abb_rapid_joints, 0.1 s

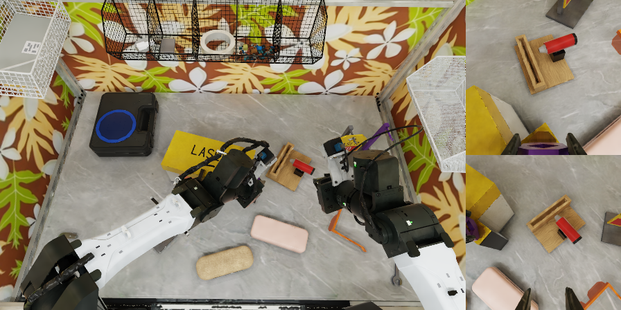R joints 13 67 65 -48 -4 -5, 309 -218 232, 60 22 -77, 34 -94 0, 30. L joints -47 105 77 -15 2 4, 344 -72 160, 47 -57 -67, -78 -62 -3, 38. Camera 66 -2 834, 46 -1 -89, 1 -100 1
T_ROB_R: MoveAbsJ [13.0,67.3,64.6,-47.6,-4.1,-5.2], vmax, fine, tool0;
T_ROB_R: g_MoveTo 29.9;
T_ROB_L: MoveAbsJ [-46.7,104.7,76.9,-14.8,2.4,4.5], vmax, fine, tool0;
T_ROB_L: g_MoveTo 37.6;

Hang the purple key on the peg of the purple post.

T_ROB_R: g_MoveTo 30.3;
T_ROB_L: MoveAbsJ [-49.9,104.5,76.2,-13.9,-9.6,-7.0], vmax, fine, tool0;
T_ROB_L: g_MoveTo 0.0;
